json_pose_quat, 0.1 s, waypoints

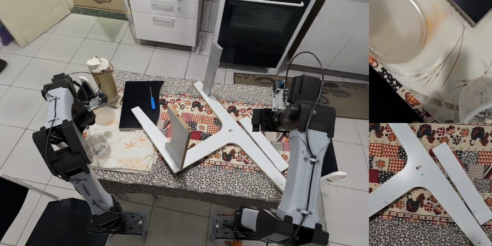R 282 -271 309, 48 1 -88, 2 -100 0, 92. L 370 390 113, 16 -6 -99, -68 -73 -6, 22. Camera -86 -3 891, 52 0 -86, 4 -100 2
{"right": {"position": [0.282, -0.271, 0.309], "rotation": [0.004, -0.969, -0.007, -0.249], "gripper": 0.092}, "left": {"position": [0.370, 0.390, 0.113], "rotation": [0.001, -0.927, 0.366, -0.083], "gripper": 0.022}}

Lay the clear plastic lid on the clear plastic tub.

{"right": {"rotation": [0.004, -0.968, -0.008, -0.249]}, "left": {"position": [0.400, 0.389, 0.115], "rotation": [-0.008, -0.918, 0.378, -0.118], "gripper": 0.024}}
